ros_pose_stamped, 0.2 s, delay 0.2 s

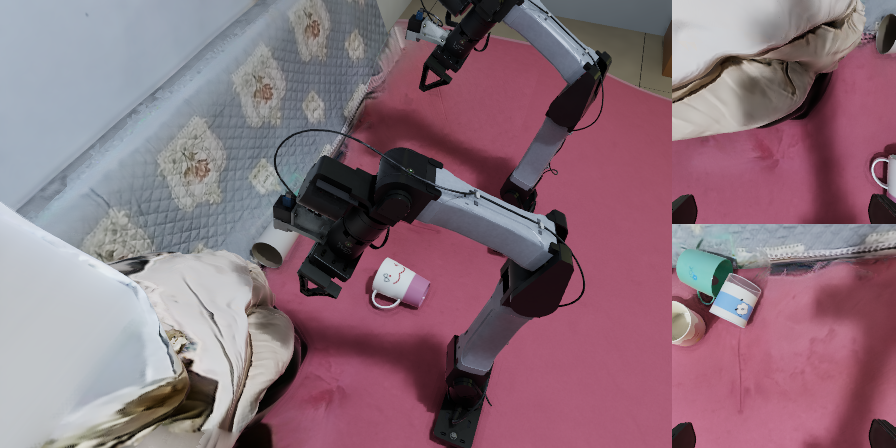R 273 -297 362, 49 0 -87, -3 -100 -1, 92. L 275 300 357, 46 1 -89, 2 -100 0, 92. Camera 31 801 1047, 27 -63 -73, -92 -40 0
right_pose: {position: {x: 0.2730, y: -0.2975, z: 0.3622}, orientation: {x: -0.968, y: 0.014, z: -0.251, w: 0.002}}
right_gripper: {position: 0.0922}
left_pose: {position: {x: 0.2747, y: 0.3005, z: 0.3575}, orientation: {x: -0.971, y: -0.011, z: -0.239, w: 0.004}}
left_gripper: {position: 0.0922}

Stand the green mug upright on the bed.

right_pose: {position: {x: 0.2998, y: -0.2885, z: 0.3371}, orientation: {x: -0.969, y: -0.036, z: -0.243, w: 0.031}}
